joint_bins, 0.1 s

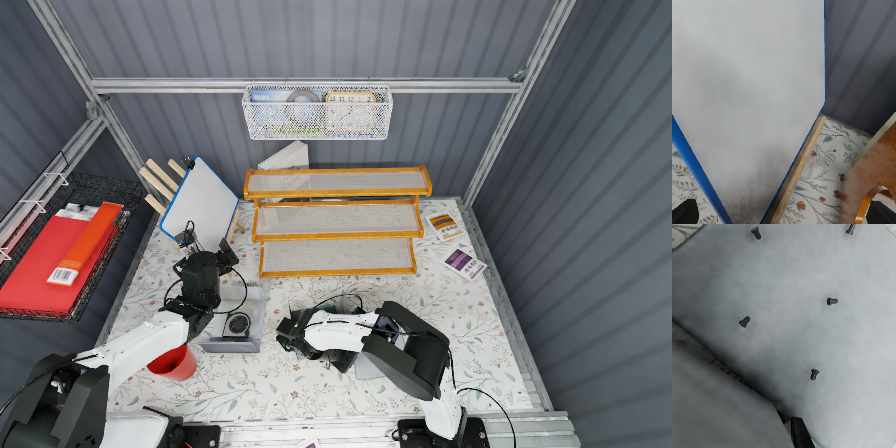R joints 61 115 69 -63 25 107, 196 -102 17, 21 -46 -86, -70 -69 19, 15. L joints -18 80 38 23 -34 -24, 407 269 191, 92 29 -28, 35 -91 21, 92. Camera -79 -46 880, 63 -3 -77, -3 -100 1

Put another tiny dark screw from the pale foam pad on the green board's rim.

129 128 128 128 129 128 29 128 128 128 128 128 128 255
